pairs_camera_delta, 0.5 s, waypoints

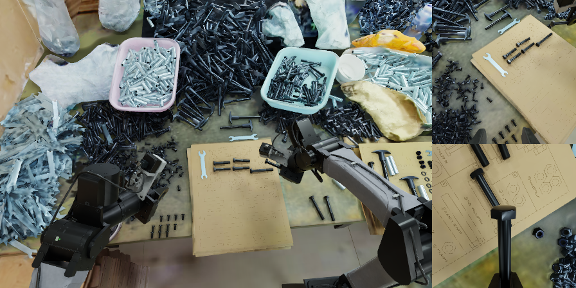R 222 80 837, -15 25 96, 43 -85 29, 9. L -140 105 629, 45 -19 87, 80 52 -30, 34. Camera 870, -1 -48 -88

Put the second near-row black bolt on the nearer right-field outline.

R: position x=-37 y=+21 z=+44 rotation rx=-8.9 ry=-10.8 rz=-27.4 grip=-9 | L: position x=+0 y=+0 z=+0 rotation rx=+0.0 ry=+0.0 rz=+0.1 grip=+1
